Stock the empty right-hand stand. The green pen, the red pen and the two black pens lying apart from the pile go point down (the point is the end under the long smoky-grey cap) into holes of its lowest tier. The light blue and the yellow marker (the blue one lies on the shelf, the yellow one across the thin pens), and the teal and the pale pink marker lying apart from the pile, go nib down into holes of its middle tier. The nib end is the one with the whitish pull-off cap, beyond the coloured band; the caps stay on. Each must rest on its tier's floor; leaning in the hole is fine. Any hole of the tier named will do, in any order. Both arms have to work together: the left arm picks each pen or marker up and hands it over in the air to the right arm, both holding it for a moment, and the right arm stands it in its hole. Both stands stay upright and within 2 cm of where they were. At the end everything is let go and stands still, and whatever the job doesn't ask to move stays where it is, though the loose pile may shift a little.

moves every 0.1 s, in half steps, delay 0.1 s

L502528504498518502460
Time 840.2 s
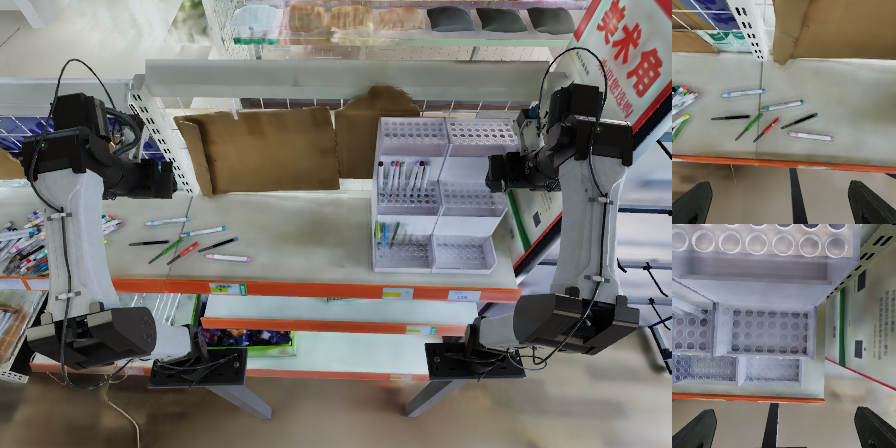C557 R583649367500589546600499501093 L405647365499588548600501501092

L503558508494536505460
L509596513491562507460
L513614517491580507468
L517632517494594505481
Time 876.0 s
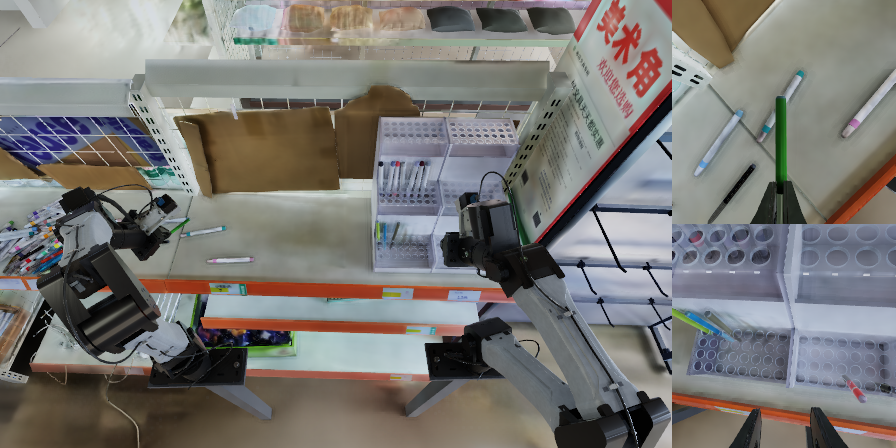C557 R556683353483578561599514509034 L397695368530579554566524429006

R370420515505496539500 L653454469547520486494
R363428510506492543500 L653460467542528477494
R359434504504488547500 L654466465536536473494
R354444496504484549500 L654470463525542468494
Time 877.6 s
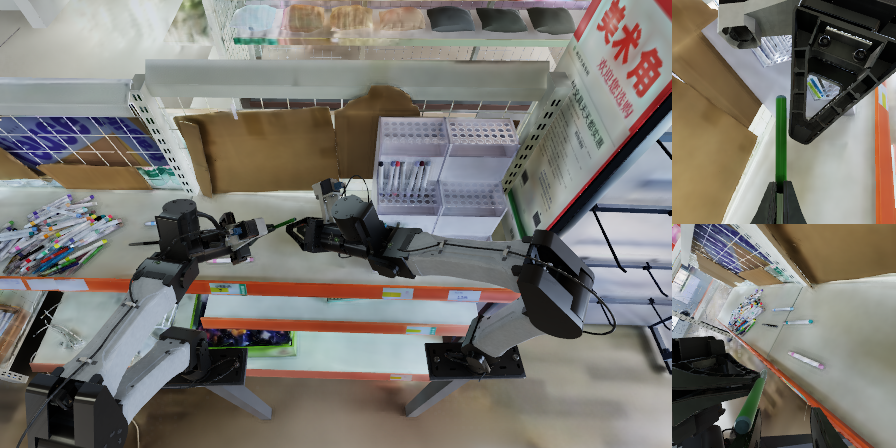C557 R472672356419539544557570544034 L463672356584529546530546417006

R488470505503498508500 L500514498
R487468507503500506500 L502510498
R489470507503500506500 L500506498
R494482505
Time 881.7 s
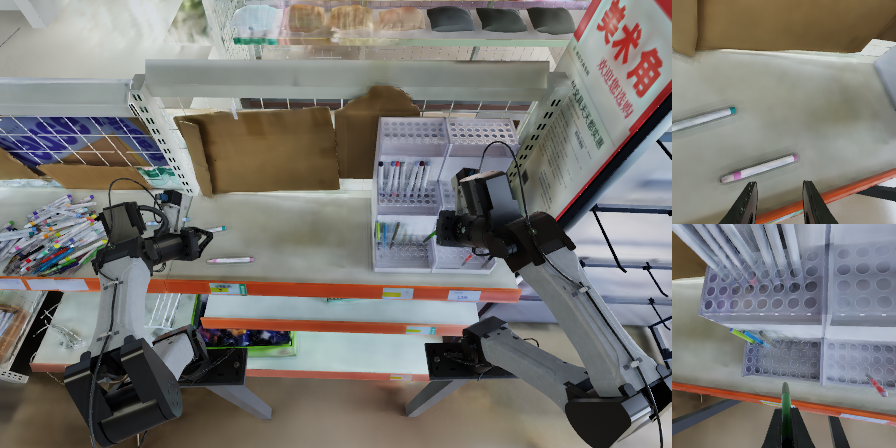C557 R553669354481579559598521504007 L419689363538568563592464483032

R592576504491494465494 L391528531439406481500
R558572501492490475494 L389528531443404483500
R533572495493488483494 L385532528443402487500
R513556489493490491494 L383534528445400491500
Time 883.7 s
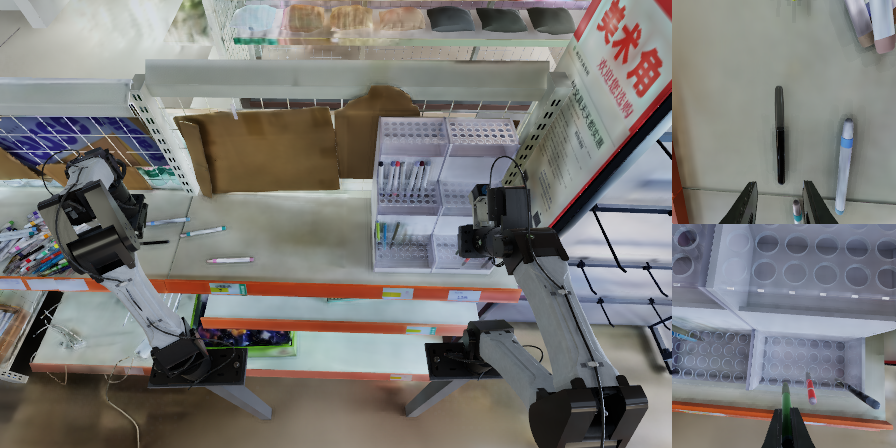C557 R569684356496583555600502505007 L367711378492600499493500600032

hold
hold
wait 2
R502504496 L500514500
R503510490 L500528500
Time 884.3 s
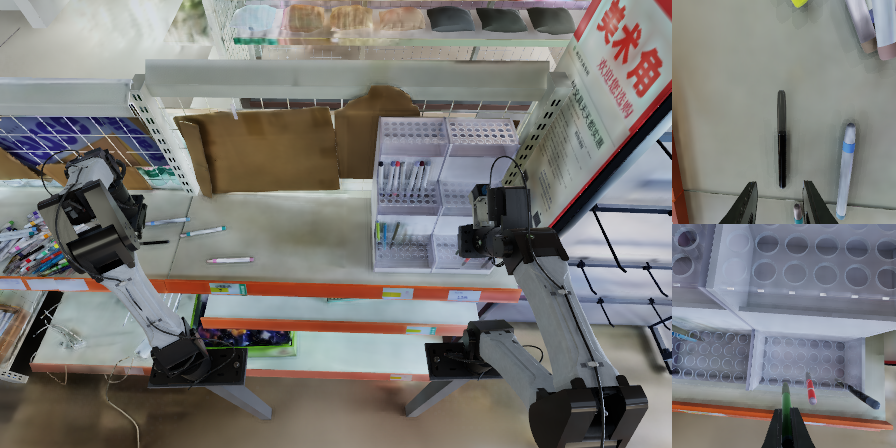C557 R569684356496583555600502505007 L367711378492600498492501600032

R501512492 L500542498
R500512496 L503552492
R500512500 L507556483494500498500
R500512498 L509554483492502495500
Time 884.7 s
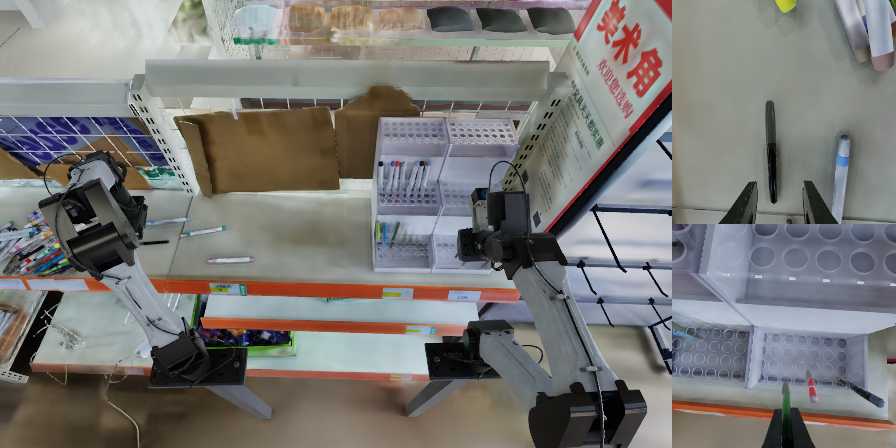C557 R569686355496583555600502505007 L365715380490600500492499600032

R500512500 L509548483494502496500
R500512500 L507546485494502498500
R500514502 L509540483494500498500
R500516502 L509536483494502498500
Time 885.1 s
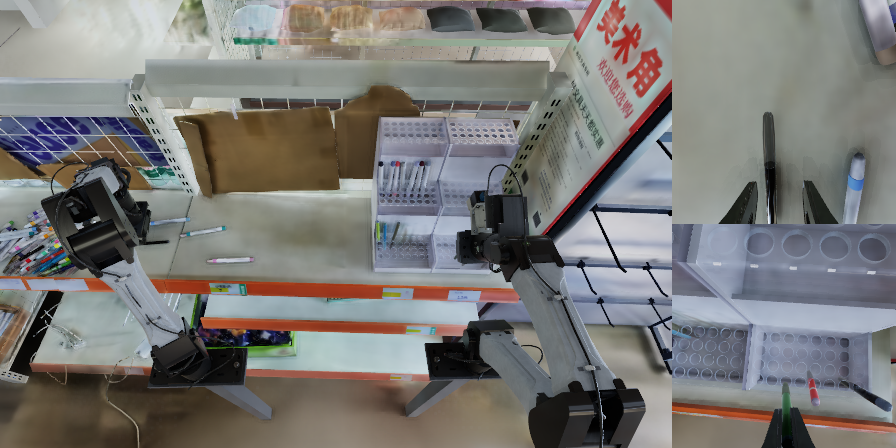C557 R569689355496583555600502505007 L365721380491600500492499600032

R500518504 L509528483494502498500
R500520504 L511524483494502498500
R500514502 L509520483
R500508498 L509518485
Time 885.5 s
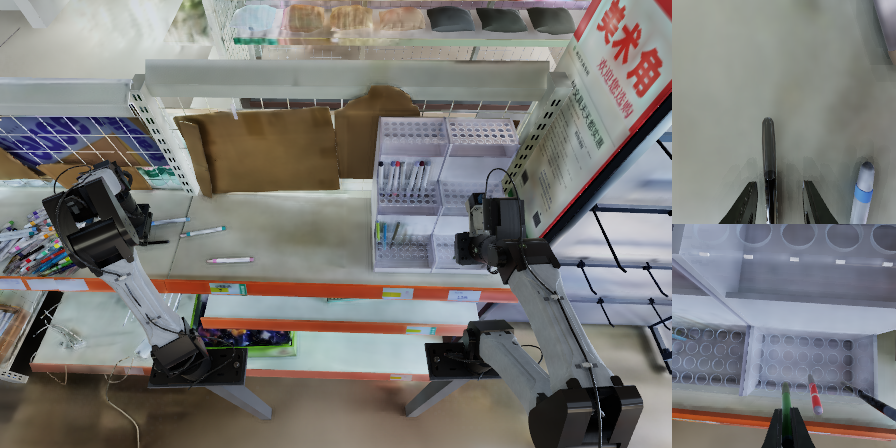C557 R569691356495583556600502505007 L365722379491600499492500600032

L509518485
L511518485
L509514487
L504508494
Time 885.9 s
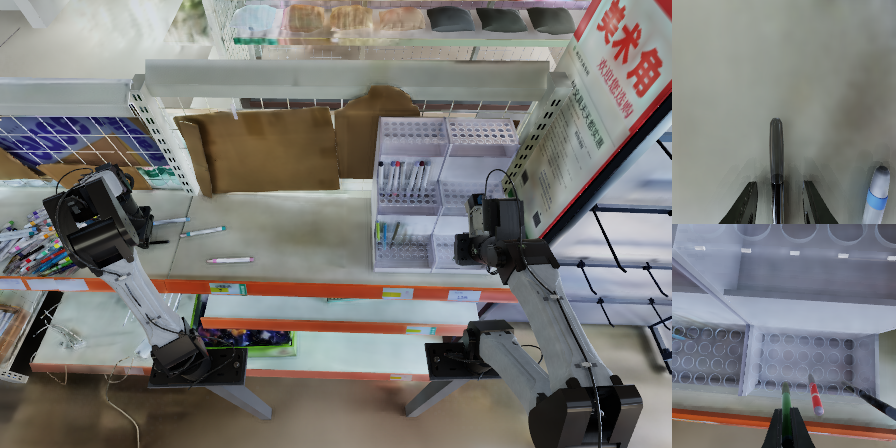C557 R569691355495583556600502505007 L366724378491600498492501600032

L502502498
L502502498
L502502498
L502502498
L502502498
L502502498
L502502498
L502502498
L502502498
L502502498
R498514500 L502502498500500498468
R498528502 L502502498500500498468
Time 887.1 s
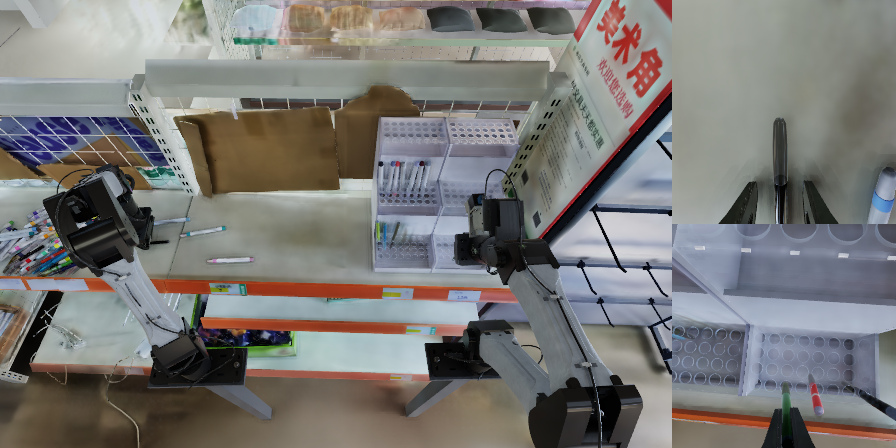C557 R569692355495583556600502505007 L366724378491600498492501600020

R500536504 L504502494498500498491
R499536506 L504502494498500498493
R500532504 L502502496498500498493
R500528504 L502502496498500498493
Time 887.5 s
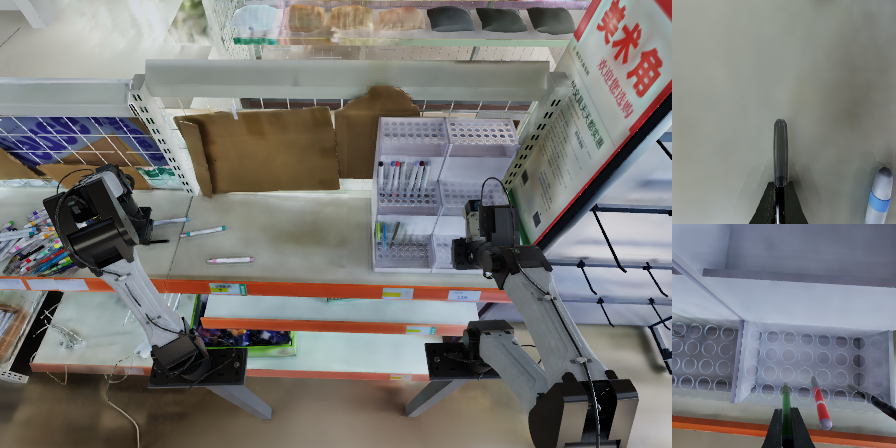C557 R569698356495583556600502505007 L366724378491600499492501600007

R499522506 L502502496
R499516506
R500508504500500500518
R500502504500500500518
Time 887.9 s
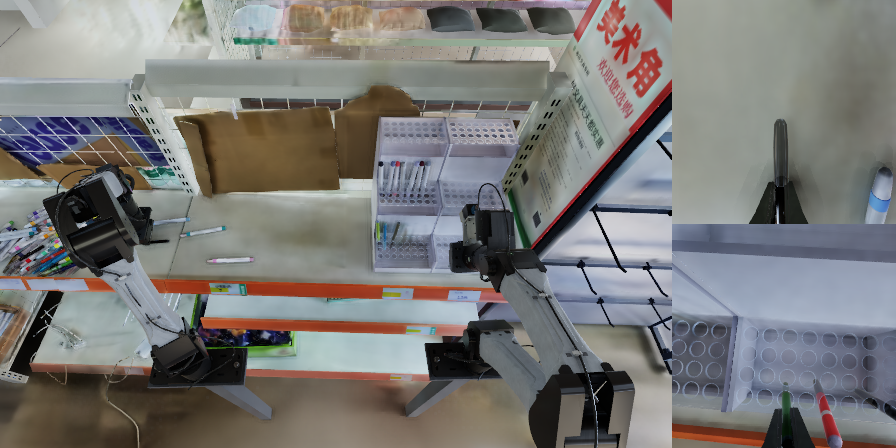C557 R569702356496583555600502505009 L366724378491600499492501600007

R500500504500500500513
R500498504
R500496504
R500496504
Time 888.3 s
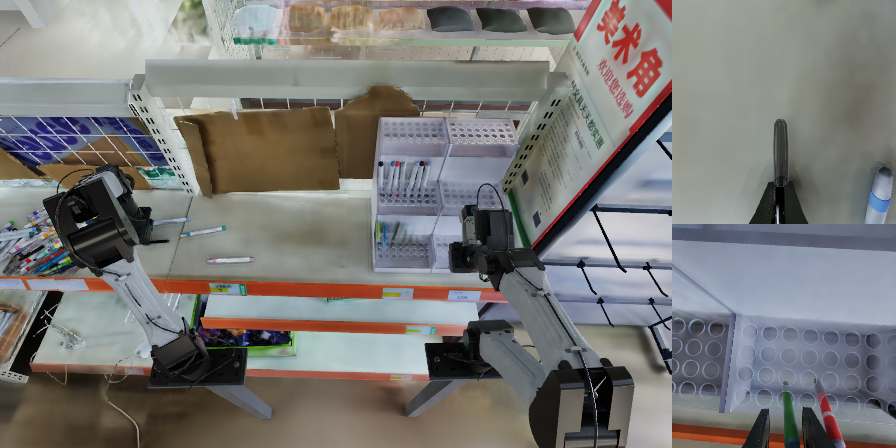C557 R569703356496584554600502505023 L366724378491600499492501600007

R498470496 L502474498
R497444486 L502444498
R479402486508500505500 L516404503506498499493
R462366497515498509500 L520362524520498502493
R427370508516498519525 L553348533534496499493
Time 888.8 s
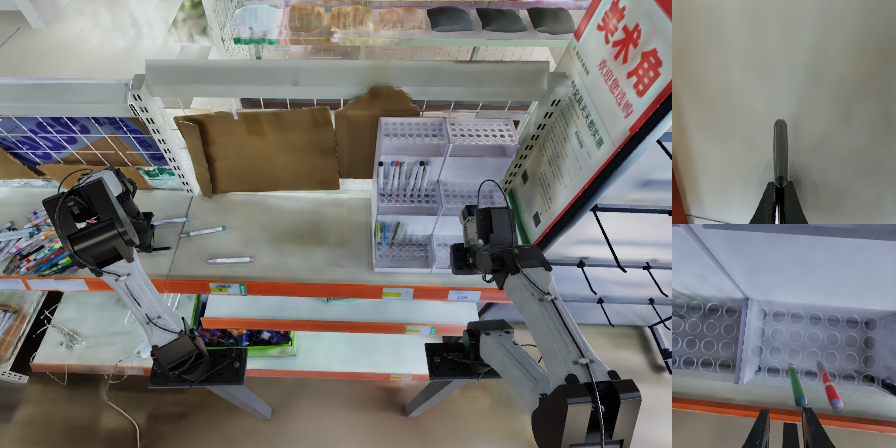C557 R567696352493586550600503507023 L370721371499599487493513599007

R400386518516498527525 L585352533543494496493
R382404518511500533511 L623378520541494487493
R378414516507504535500 L646404502534494477493
R373422511507506539500 L653418493531494470493
